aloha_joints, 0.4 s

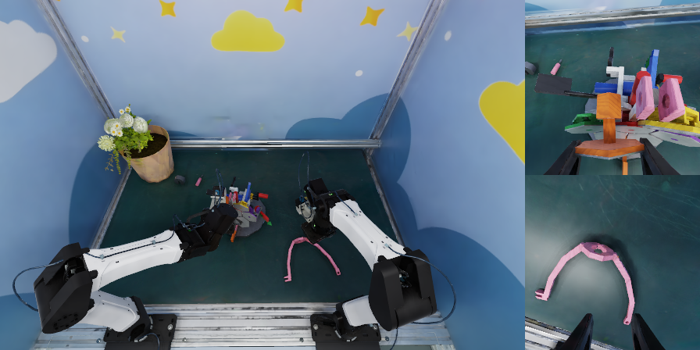R joints 17 82 61 -63 1 -12, 249 -232 118, 11 1 -99, 48 -88 4, 33. L joints -52 84 52 -13 -38 -31, 314 73 170, 83 -6 -55, -8 -100 0, 53. Camera -122 -54 889, 63 0 -77, 0 -100 0
[-0.904, 1.464, 0.903, -0.225, -0.658, -0.543, 0.57, 0.296, 1.439, 1.062, -1.095, 0.022, -0.213, 0.35]

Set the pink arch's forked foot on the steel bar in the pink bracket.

[-0.892, 1.477, 0.919, -0.222, -0.642, -0.540, 0.13, 0.144, 1.575, 1.046, -1.230, 0.111, -0.301, 0.35]
